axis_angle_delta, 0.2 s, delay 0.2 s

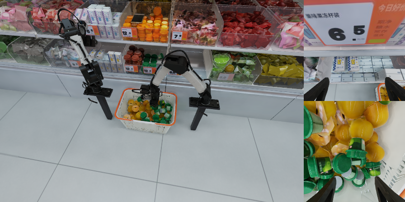R 55 -39 251, 16 -4 -99, 99 0 16, 68. L 192 442 686, 83 -2 -55, -2 -100 1, 94. Camera -677 -130 1198, 62 10 -78, 15 -99 -1

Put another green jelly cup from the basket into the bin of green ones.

right position: 1.2 1.6 -3.6; rotation: 0.77 0.53 -0.36 8.4; gripper: 6.8
left position: 0.0 0.0 0.0
